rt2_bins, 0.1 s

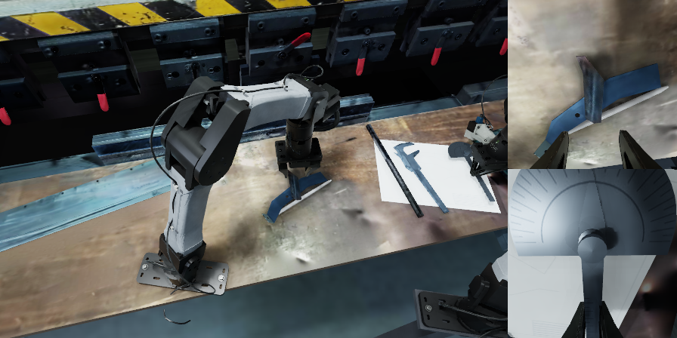R 369 -406 27, 0 1 -100, 21 -98 -1, 14. L 266 79 73, -5 -7 -100, 20 -98 6, 49. Camera -187 123 717, 57 8 -82, 14 -99 0

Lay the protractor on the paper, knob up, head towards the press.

0 128 128 125 128 129 129 255 128 127 118 128 128 128 117
